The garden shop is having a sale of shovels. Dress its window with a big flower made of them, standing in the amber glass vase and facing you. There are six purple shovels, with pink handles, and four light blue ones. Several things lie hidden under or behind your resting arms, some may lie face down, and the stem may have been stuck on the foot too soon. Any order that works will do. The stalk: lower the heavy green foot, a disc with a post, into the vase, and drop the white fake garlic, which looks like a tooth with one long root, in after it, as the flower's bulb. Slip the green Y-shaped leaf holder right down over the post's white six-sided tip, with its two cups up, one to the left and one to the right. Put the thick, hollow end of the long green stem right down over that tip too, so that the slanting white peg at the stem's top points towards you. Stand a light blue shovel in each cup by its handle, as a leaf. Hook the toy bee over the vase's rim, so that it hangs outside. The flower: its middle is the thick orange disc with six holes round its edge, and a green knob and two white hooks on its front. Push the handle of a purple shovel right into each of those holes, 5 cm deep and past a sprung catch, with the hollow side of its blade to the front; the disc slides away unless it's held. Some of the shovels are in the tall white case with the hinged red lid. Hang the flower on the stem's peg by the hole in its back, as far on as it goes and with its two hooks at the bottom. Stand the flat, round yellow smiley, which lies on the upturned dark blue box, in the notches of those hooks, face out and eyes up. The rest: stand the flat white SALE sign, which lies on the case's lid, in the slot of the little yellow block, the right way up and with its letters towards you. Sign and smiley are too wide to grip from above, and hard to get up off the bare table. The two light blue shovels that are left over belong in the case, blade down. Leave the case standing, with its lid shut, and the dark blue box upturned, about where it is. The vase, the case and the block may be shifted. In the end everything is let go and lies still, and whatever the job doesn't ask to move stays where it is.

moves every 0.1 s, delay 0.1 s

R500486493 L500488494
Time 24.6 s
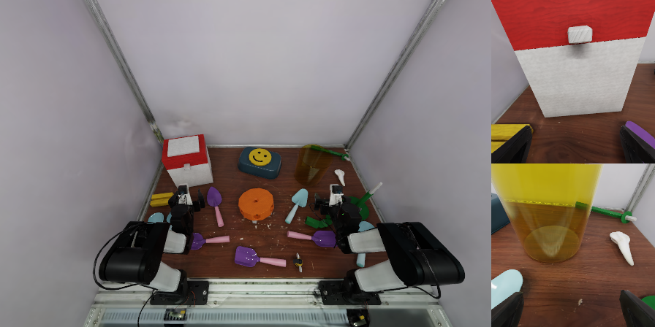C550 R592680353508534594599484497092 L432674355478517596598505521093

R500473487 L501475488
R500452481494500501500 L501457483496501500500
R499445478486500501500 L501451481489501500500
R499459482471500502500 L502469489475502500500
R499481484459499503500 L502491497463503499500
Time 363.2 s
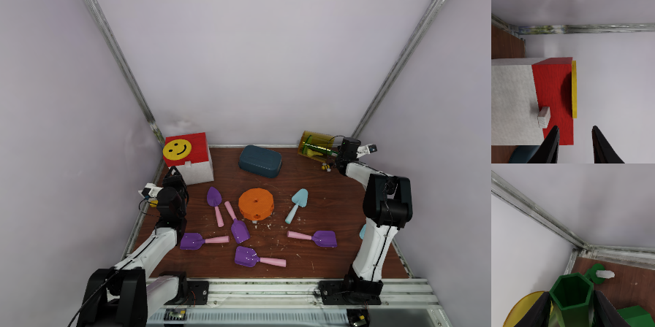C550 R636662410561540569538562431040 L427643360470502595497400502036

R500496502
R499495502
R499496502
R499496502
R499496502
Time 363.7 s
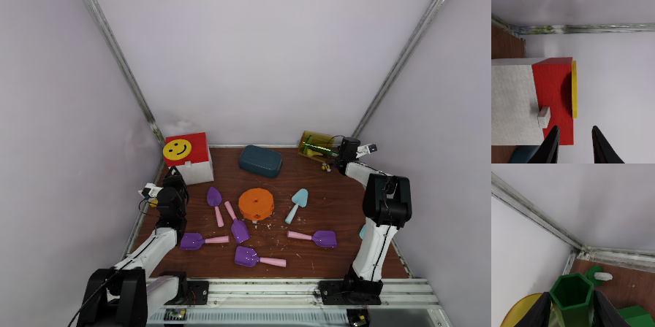C550 R636662411562540568538560430040 L427643360470502595497400502036

R499496502
R499496502
R499496502
R499497502
R499497501
R499498501
R499498501
R499498501
R499498501
R500498501
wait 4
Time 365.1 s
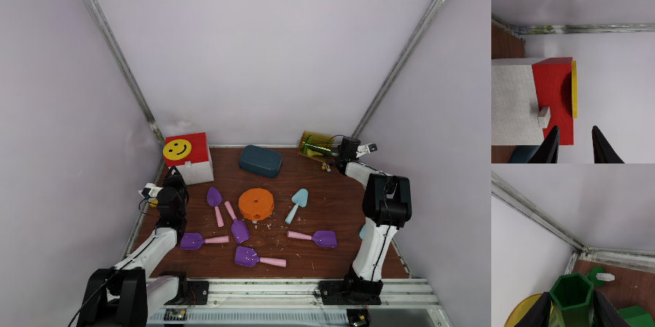C550 R636661411562539568538561431039 L427643360470502595497400502036

hold
R502500498
R505499496
R507499494
R507500494
R507500492
R510501490
R512501488
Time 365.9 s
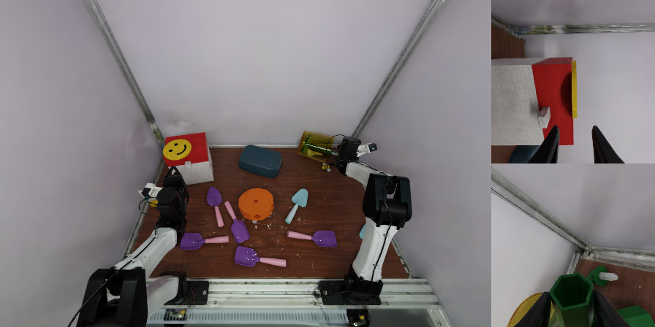C550 R636661411560539570539562432039 L427643360470502595497400502036

R511499488
R510497488
R510497487
R511496485
R511496486
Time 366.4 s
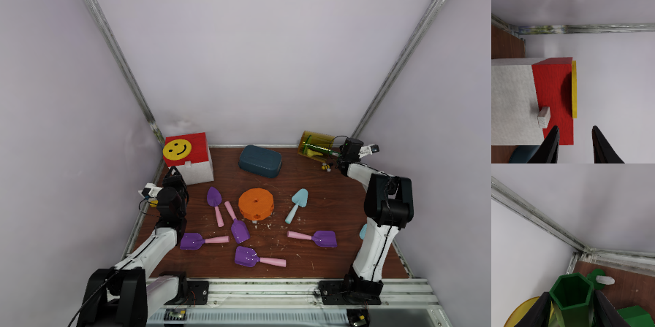C550 R638662410560538570539563433039 L427643360470502595497400502036

R511496485497501498490
R511496485497500498490
R510496484497500498490
R510496485497500499490
R510496485497501499490
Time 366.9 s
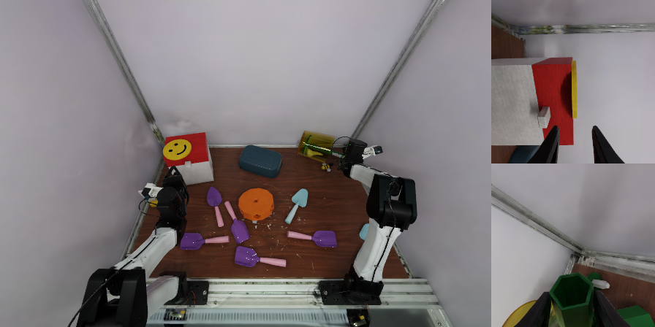C550 R641662409560538570538563432039 L427643360470502595497400502036

R510495485
R510495484
R509495485
R510495485
R510495485
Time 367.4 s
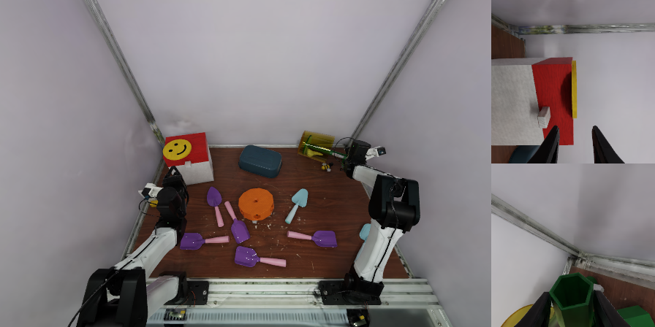C550 R644662407561539570538563432039 L427643360470502595497400502036

R510494484
R509495485
R506494488
R504494490
R502494490
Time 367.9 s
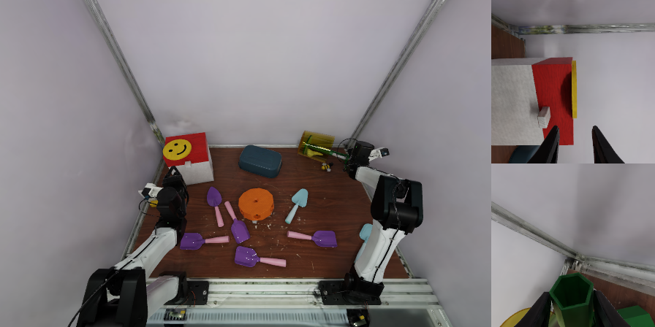C550 R646662405561539569538562432039 L427643360470502595497400502036

R502494490
R502494490
R503494492
R502495495
R500499498
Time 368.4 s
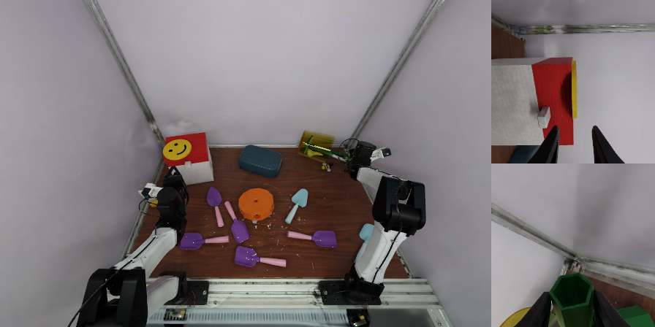C550 R647660403561539569538562431039 L427643360470502595497400502036

R499504499
R499507499
R499507499
R499505500
R499504500
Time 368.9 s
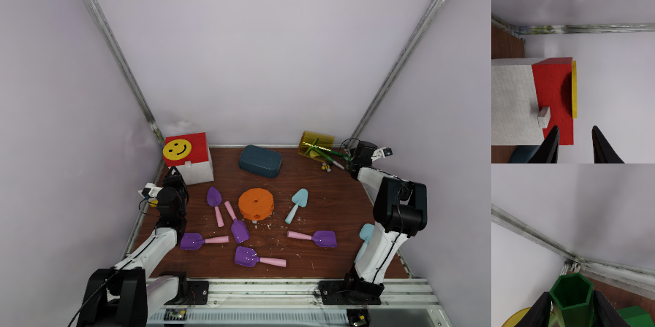C550 R647660403561539569538561431039 L427643360470502595497400502036

R499502501
R500502501
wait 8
R498490497
R497479493
R496465489
R495450485
R488446481499497498490
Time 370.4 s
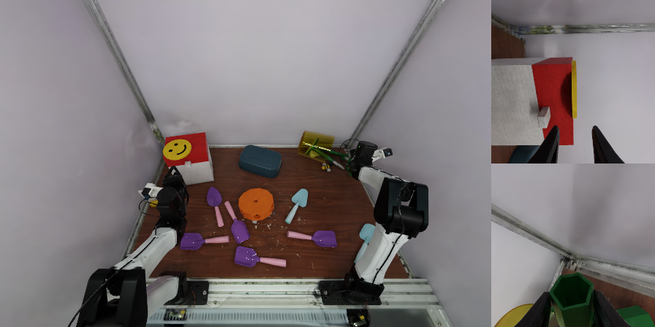C550 R646659401561542567538559429039 L427643360470502595497400502036

R482451479495494497490
R471475475485489496490
R461499473477485495490
R455519470470481494490
R454532466466479494490
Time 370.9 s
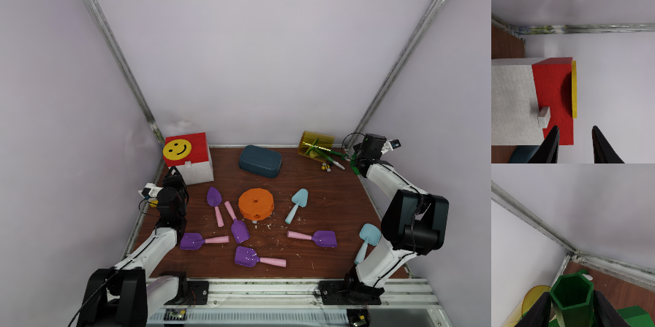C550 R638646393556547568547550427039 L427643360470502595497400502036

R457536462465478494490
R459534460466478494490
R461531459468477494490
R462530458468476494490
R463531457468475494490
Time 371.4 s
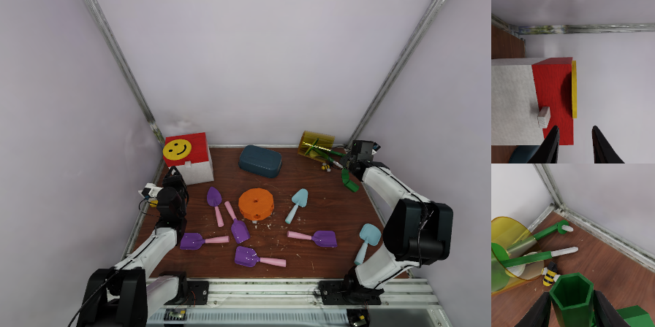C550 R622658382542569559570516430039 L427643360470502595497400502036

R464531457468474495490
R466531456469474495490
R467530455469473496490
R469529455469473497490
R470528455469472498490
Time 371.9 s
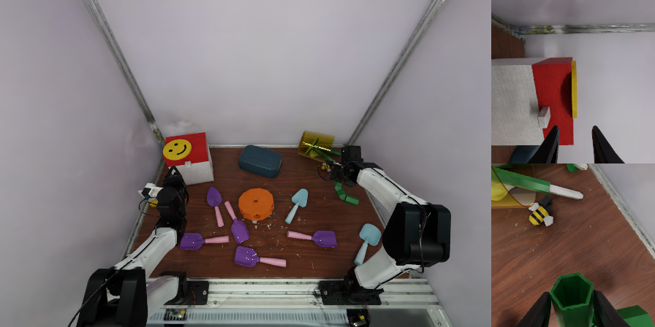C550 R608670370530586541589490455039 L427643360470502595497400502036

R471528456469472499490
R472529457469472499490
R473530458468472500490
R474530460468471501490
R477527465471474502490
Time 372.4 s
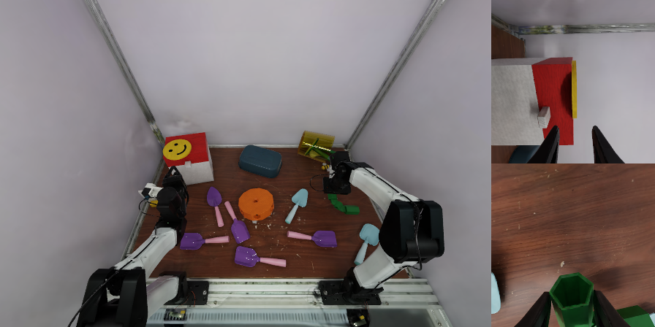C550 R597680357521596519598480493039 L427643360470502595497400502036

R481523470475478503490
R487527477482485502490
R492532482487490501490
R496529486491495501490
R498526487493497500490
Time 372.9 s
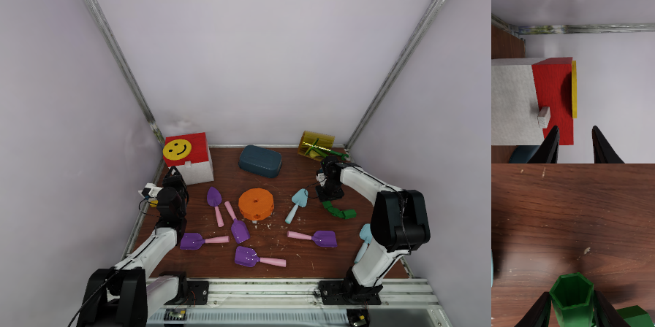C550 R592688351517598504597483517039 L427643360470502595497400502036

R498517490495498500490
R499510491496499500490
R499508491495499500490
R499508489495499500490
R499508489495499500490
R499508489495499500490
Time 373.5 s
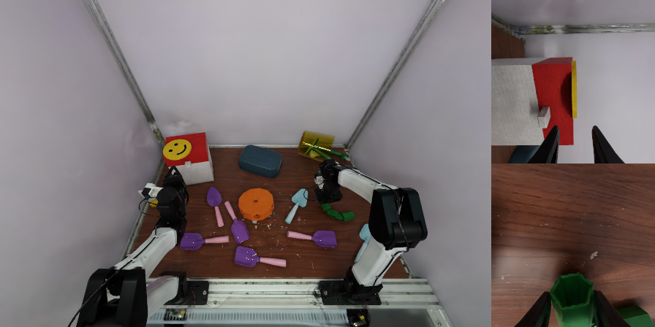C550 R592693350517599503597483519039 L427643360470502595497400502036

R499507489495500500490
R499506491495500500490
R499506492496501501490
R499505493496501501490
R499504493497501501490
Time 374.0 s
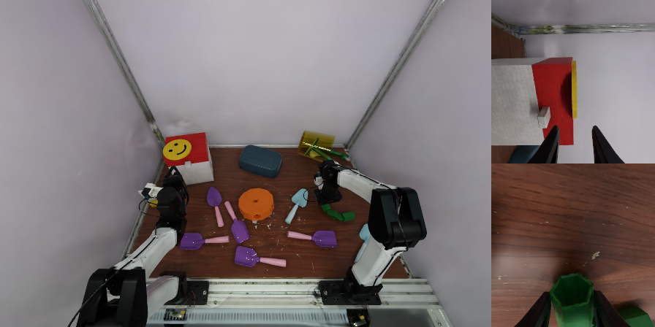C550 R592694350518598502596482521039 L427643360470502595497400502036

R498503494497501502490
R498503494497501502490
R498503495497501502520
R498503495497501502520
R498502495498501501514
R501495501
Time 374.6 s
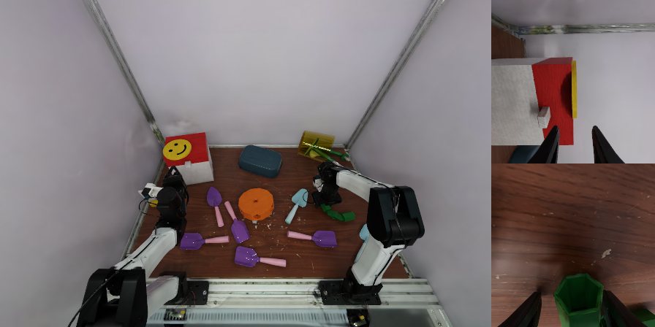C550 R591696347516599497597485522058 L427643360470502595497400502036

R502492506504500498500
R503492507504500498500
R501480507504500499500
R499467507504500499500
R498456509505504501474
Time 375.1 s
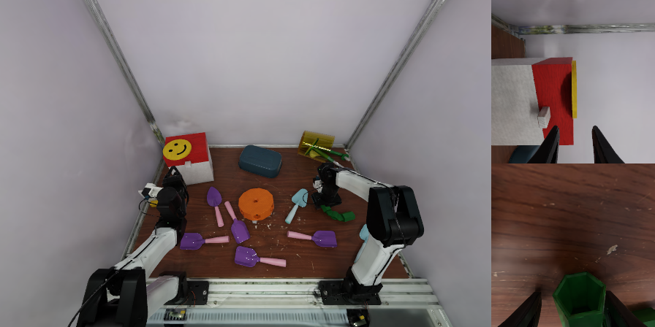C550 R591696346515599495597486521058 L427643360470502595497400502036

R498449512507508503474
R501459513509516508487
R504472514510523512500
R507481518511528516500
R508483525513531517500
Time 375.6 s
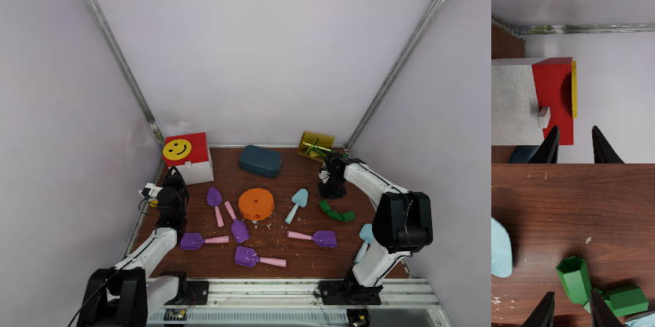C550 R591683351510599502599490508032 L427643360470502595497400502036

R507479535517531519500
R507476543520531519500
R509473549522530520500
R510471552524530520500
R513469557525528521500
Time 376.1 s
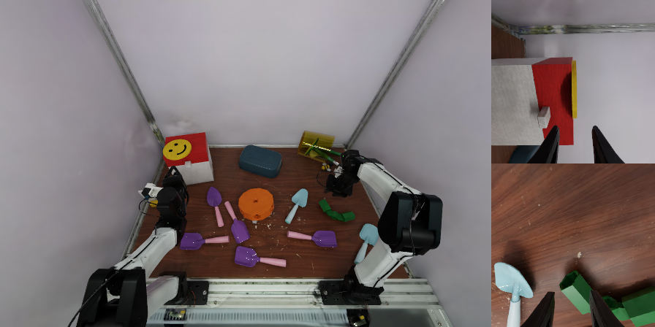C550 R597680357492599511594511468032 L427643360470502595497400502036

R515467560526528521500
R518465564527526521500
R520465567528525522500
R523465571530522523500
R526467574530521523500
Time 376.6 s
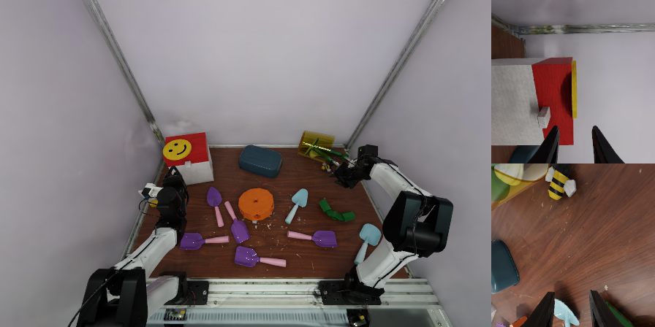C550 R606672375477587543567546442032 L427643360470502595497400502036

R528466577533517523500
R529462579535515522500
R528458580539511521500
R527456579542508519500
R520457573544502516500
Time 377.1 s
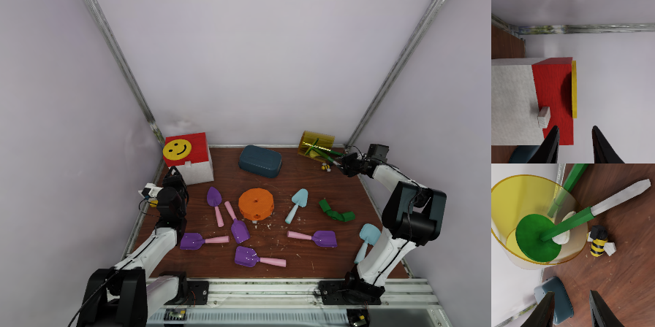C550 R617668397470562572533578447032 L427643360470502595497400502036

R514458566545499514500
R506460552542496509500
R501460540539495505500
R499459525531496501500
R499460515524497498500
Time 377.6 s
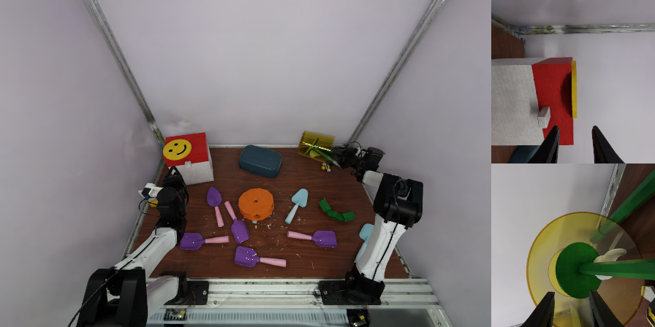C550 R622668415464527589514596477032 L427643360470502595497400502036

R500464509518498496500
R500471507514498495500
R501477506512498496500
R501481506510499496500
R501485505508499496500
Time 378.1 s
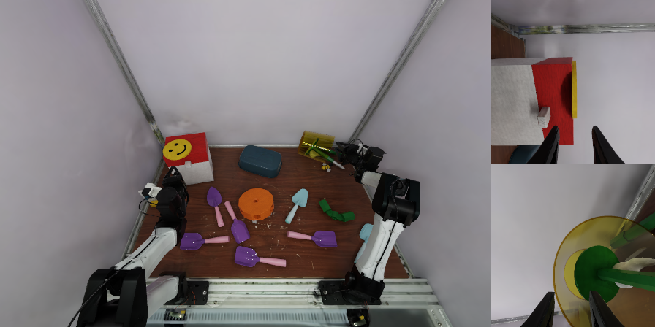C550 R622661417462515591514598489032 L427643360470502595497400502036

R500493503505500497500
R501498501503500498500
hold
R501502500
hold
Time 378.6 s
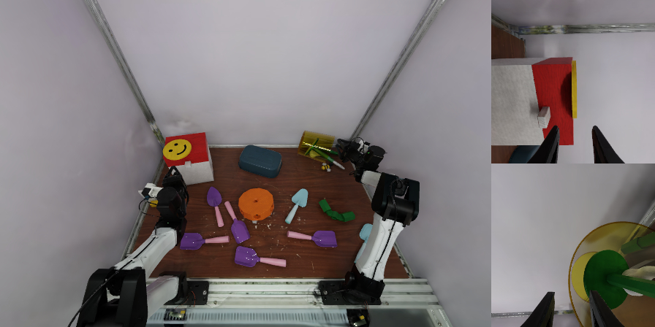C550 R622658418462510592516599496032 L427643360470502595497400502036

hold
hold
R497501507
R494501515
R493502521
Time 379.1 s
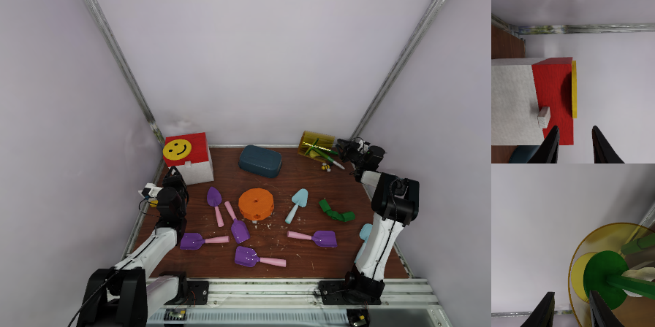C550 R622658419462510592517598497032 L427643360470502595497400502036

R492504521
R493506515497502501500
R495507512496502501500
R498507511496503501500
R499506511497503501500
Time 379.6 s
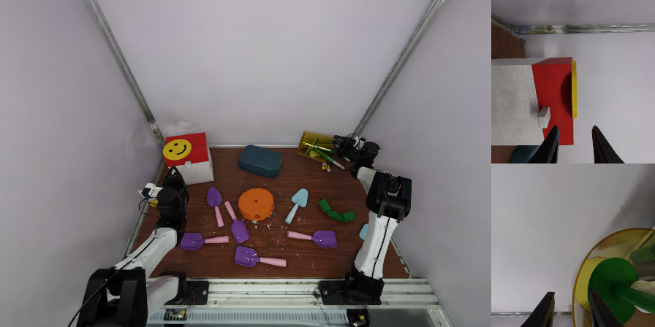C550 R619657425461509592518598498032 L427643360470502595497400502036

R499506508497502501500
R498507508497502501500
R498506509497502501500
R498506510497502501500
R497506509497501501500
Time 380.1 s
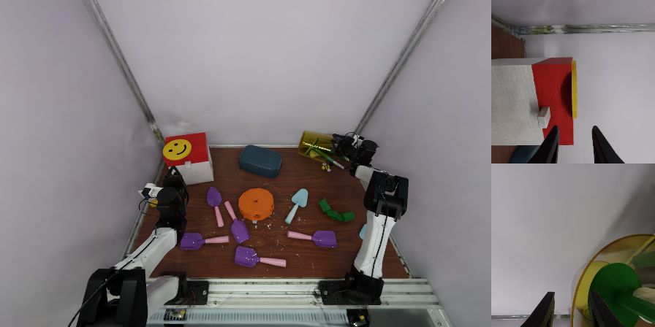C550 R619658428462509592518598498032 L427643360470502595497400502036

R498506506497501501500
R499506504497502501500
R500506502497502501500
R500505502497502501500
R500505502497501501500
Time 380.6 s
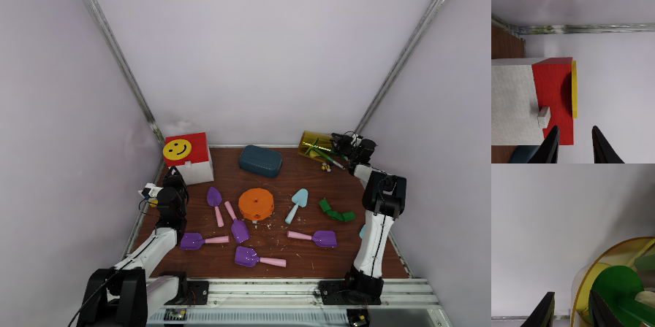C550 R618658430462509592518598498032 L427643360470502595497400502036

R500505502497501501500
R500504502
R500503501
hold
hold
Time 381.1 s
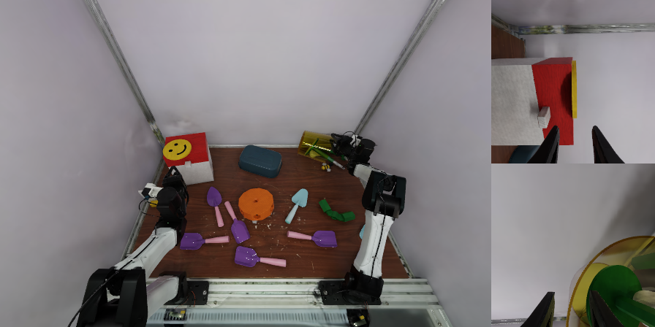C550 R618659430462511592518598496032 L427643360470502595497400502036

R500500500500500500468
R500500500500500500468
R500499500500500500488
R502503500499501500494
R501502500500501500494
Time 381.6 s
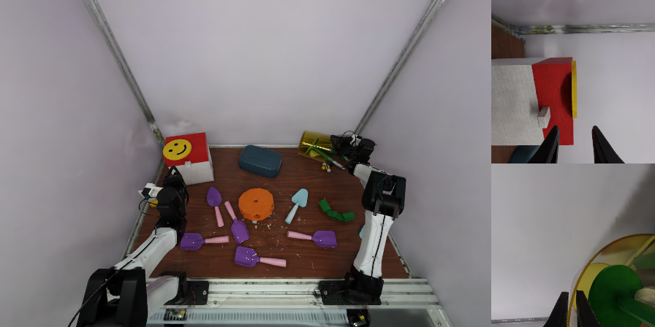C550 R618659431462511592517599495006 L427643360470502595497400502036

R501502500500501499494
R500502500
R501502500
R501502500
R501502500
R501502500
R501502500
R501502500
R501502500
R497489501501500497494
R494476502502500494494
R491470502502500492494
R488465503501500489494
R486462502501500487494
R485461501500499486494
R484461500500500486494
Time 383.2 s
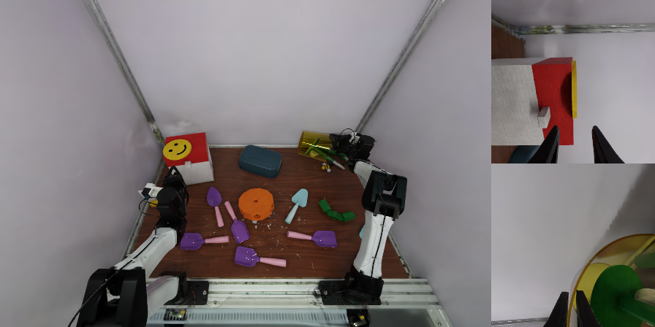C550 R615656431463516591523597493006 L427643360470502595497400502036

R485461499500499486494
R486463496499500486494
R487465494498499486494
R488467492498499486494
R490468490497498487494
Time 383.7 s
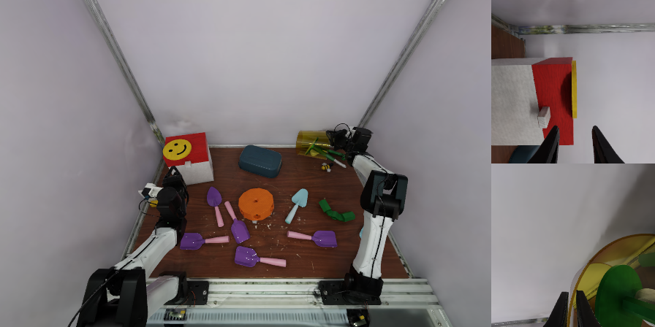C550 R609651432466525590537592489007 L427643360470502595497400502036

R491471488496498488494
R490473486495498489494
R491475484494498489494
R491476484494498489494
R491478484494498490494
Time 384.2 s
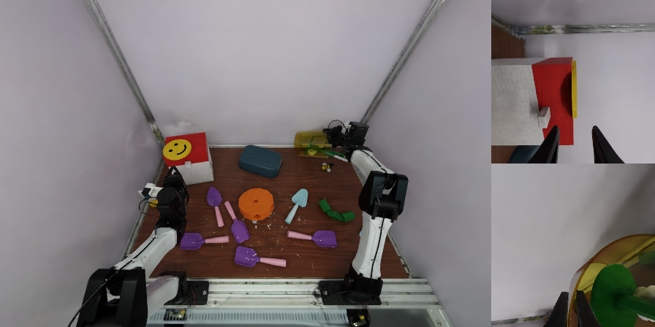C550 R603648431469534589551585486007 L427643360470502595497400502036

R491480483494498491494
R492481483493499491494
R494483482492500492494
R497485481492501494494
R499486479491501494494
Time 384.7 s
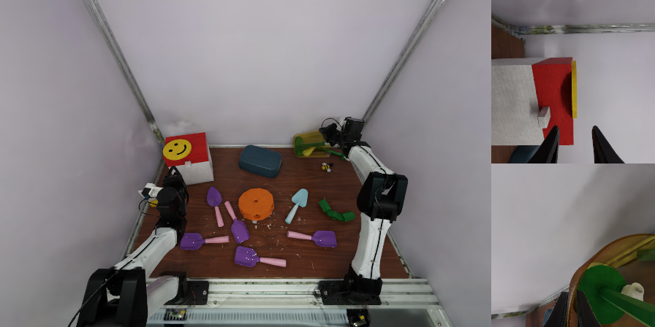C550 R597646430472541587564575485007 L427643360470502595497400502036

R499487479491502494494
R498488479490502494494
R498489479490502495494
R499490479490502496494
R502490479490503498494
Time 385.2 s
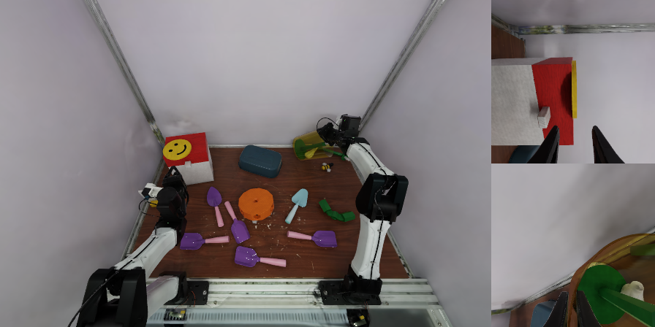C550 R593644427477549584573566482007 L427643360470502595497400502036

R502491479490503498494
R502491478490503498494
R502491478490504498494
R504491480491504500494
R507491482493504502494
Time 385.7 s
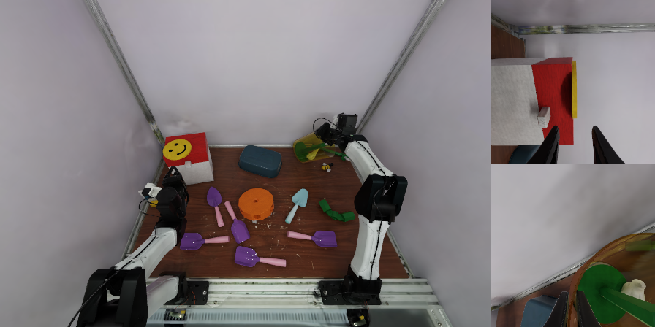C550 R590644425480554582579558480006 L427643360470502595497400502036

R508491483494504504494
R509491484494504505494
R509491485494504505494
R509491485494504505494
R508490486495504505494
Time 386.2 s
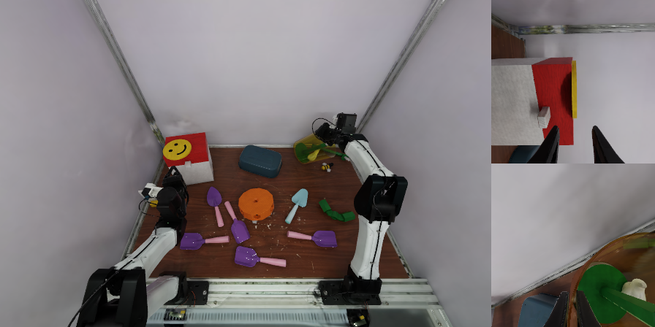C550 R590644424481557580580556479006 L427643360470502595497400502036

R506491489496503504494
R502491494499502504494
R498490499501501503494
R496490501502500503494
R495490501502499502494
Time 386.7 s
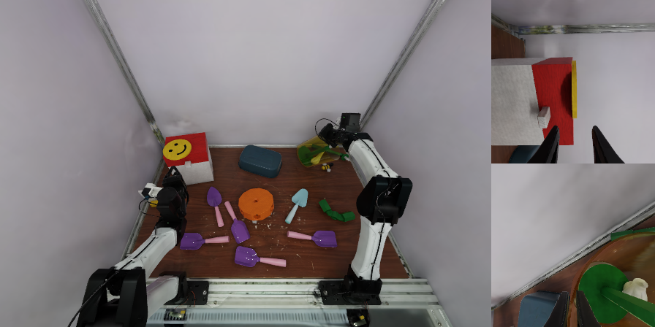C550 R593645421484561577578556472006 L427643360470502595497400502036

R495490501503499502494
R495490502503498502494
R495490502504498502494
R495490502504498502494
R492479504506498499494
R488468505508498497494
R486459506510498496494
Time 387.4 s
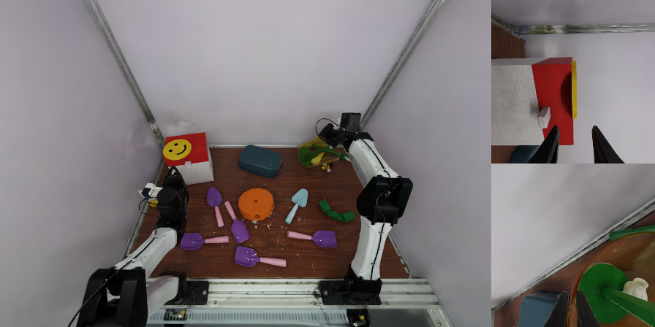C550 R594645420484562577577556470006 L427643360470502595497400502036

R486449508512499494494
R486445510516498494494
R488441512519497494494
R488440511522495494494
R486440505522493494494
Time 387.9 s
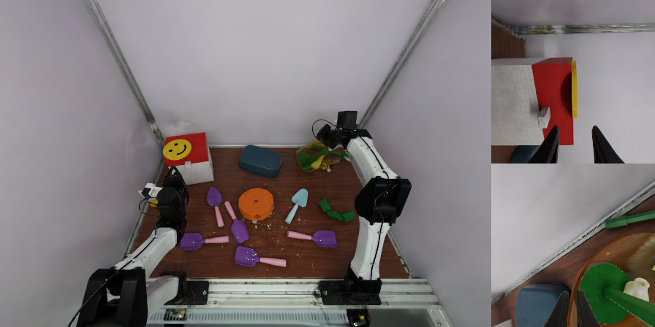C550 R590646417486569571579552466006 L427643360470502595497400502036

R481442495522490493494
R476443487521487493494
R474445482521485494494
R472446483521484494494
R472448485522484495494
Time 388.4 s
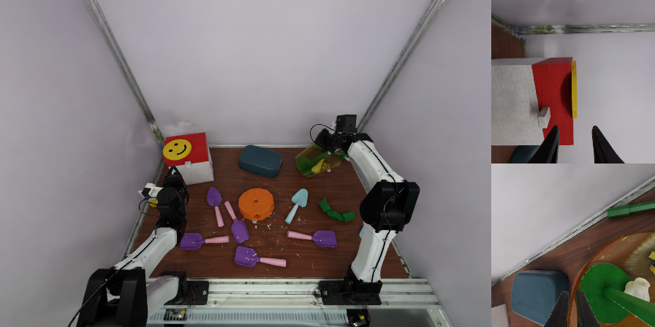C550 R585646408482571569584548473006 L427643360470502595497400502036

R472449487522484495494
R474455492521485495494
R476461495520487495494
R476468503518489493494
R476476509515492492494
